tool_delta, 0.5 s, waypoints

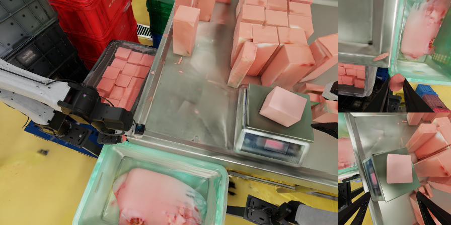R 424 457 219, -39 82 43, 52 -18 83, 94. L -182 646 206, 15 99 -5, -8 -4 -100, 29. Camera 705, 0 90 43, 100 0 0

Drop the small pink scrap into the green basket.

R500500500500500500501 L518589589499499522486
